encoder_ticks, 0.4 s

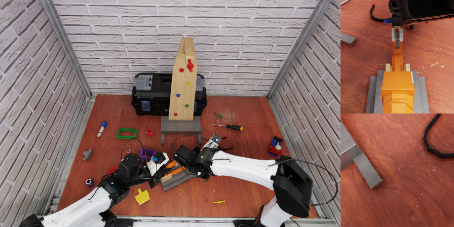R joints 59 96 65 -48 50 91, 282 -97 123, 70 -30 -64, -54 -82 -20, 11. L joints -36 52 17 11 24 11, 200 70 139, 42 -82 -38, -89 -46 1, 16. Camera -116 65 887, 63 -1 -78, 1 -100 1
2715,3146,2793,1499,2615,3088,11,1636,2644,2241,2170,2321,2170,16

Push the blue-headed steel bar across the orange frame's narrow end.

2712,3073,2691,1643,2606,2971,6,1636,2644,2241,2170,2322,2174,9
